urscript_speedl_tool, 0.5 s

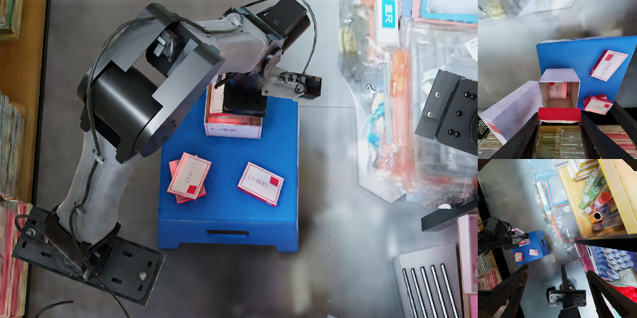R 263 676 209, 16 89 43, 94 0 -35, 92. L 18 1051 360, -1 100 4, -9 4 -100, 57. Camera 1459, 1 97 23, 100 -1 0

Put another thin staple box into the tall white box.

speedl(in_tool([0.000, 0.000, 0.000, 0.00, 0.00, 0.00]), a=5) # right
rq_move(0) # right
speedl(in_tool([-0.008, 0.002, 0.063, -0.03, -0.02, -0.02]), a=5) # left
rq_move(137) # left
